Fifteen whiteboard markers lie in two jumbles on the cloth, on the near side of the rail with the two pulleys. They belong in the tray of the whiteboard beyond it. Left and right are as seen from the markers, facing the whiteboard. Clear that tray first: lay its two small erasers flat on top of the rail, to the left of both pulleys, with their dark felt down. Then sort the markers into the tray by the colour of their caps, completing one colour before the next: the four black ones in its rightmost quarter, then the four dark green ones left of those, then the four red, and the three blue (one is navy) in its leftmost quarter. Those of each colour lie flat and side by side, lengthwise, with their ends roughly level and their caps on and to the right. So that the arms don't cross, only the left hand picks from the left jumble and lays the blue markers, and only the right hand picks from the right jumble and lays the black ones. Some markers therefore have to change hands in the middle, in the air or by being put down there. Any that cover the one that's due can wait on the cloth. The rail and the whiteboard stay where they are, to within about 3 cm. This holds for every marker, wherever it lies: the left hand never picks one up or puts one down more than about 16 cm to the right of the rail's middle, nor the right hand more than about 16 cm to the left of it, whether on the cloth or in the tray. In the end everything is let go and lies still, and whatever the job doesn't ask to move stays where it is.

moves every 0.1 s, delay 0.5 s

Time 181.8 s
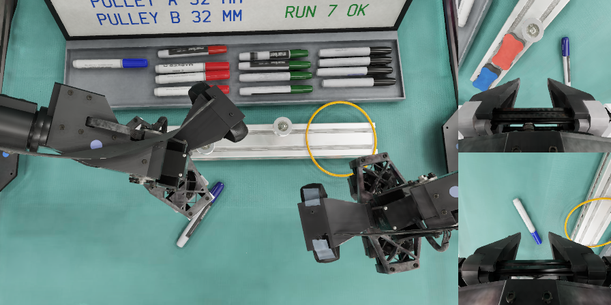C579 R548649257502600500480500598045 L477646270497600506571506430044

R509517497502490497500 L508511488499495498500
R508515499501493497500 L505506491499498498500
R507517500501493496500 L505504492499498498500
R507518501502493496500 L504505493
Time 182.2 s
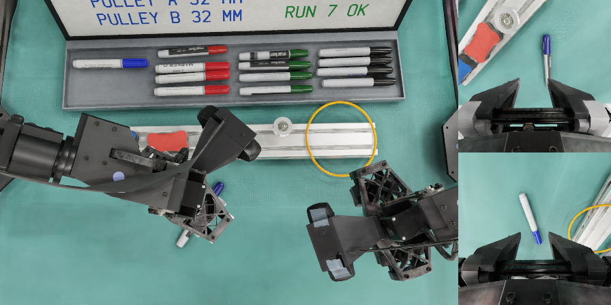C579 R551651254500600501465500594045 L482649261498600503578504437044

R507519501502492496500 L505505492499497499500
R507519501502492496500 L505505492
R507519501502492496500 L505505492499498499500
R507518501502493497500 L504504493499498499500
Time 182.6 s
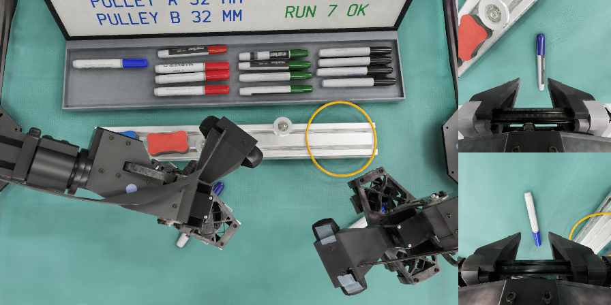C579 R551652253499600501457499590045 L483652259499600503580502441044

R507516501502495496500 L503502494
R507514501502497496500 L503500495
R506513502502499496500 L502500497
R506513502501499496500 L502500497
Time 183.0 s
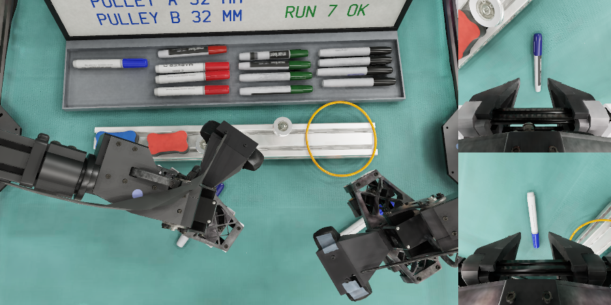C579 R552654253499600501449499586045 L485654257499600502582502443044

R506512502501499496500 L502499497
R506512502501499496500 L501499497
R504509502501500497500 L501499498
R503506501
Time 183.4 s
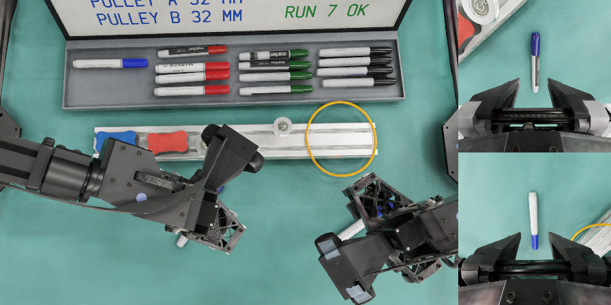C579 R552655252499600501446498584045 L485655257499600502583501444044

R501503501
hold
hold
hold
hold
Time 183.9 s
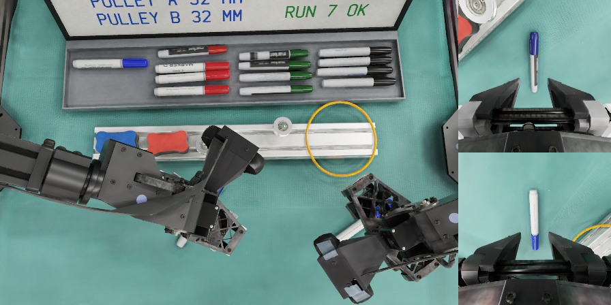C579 R553658253501600502446499584045 L485655256500600502583501444044

R501511501500500500485 L497515501500500501484
R502522501500499499485 L495529501501501503484
R502523501500499499491 L493532502501501504490
R501521501 L492528502501501503500
R501519501 L494524502
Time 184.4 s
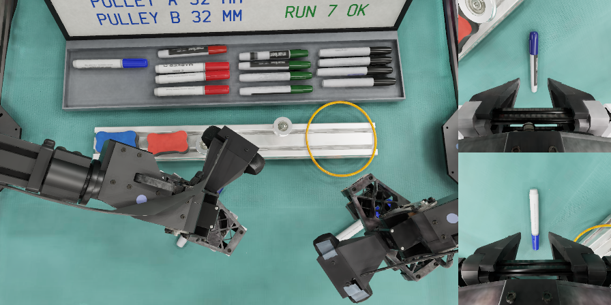C579 R553658253502600502446499584045 L485655256500600502583501444044

R500516501 L494521502
R500513501 L494517502
R500510501 L494513502
R501508501 L494512502
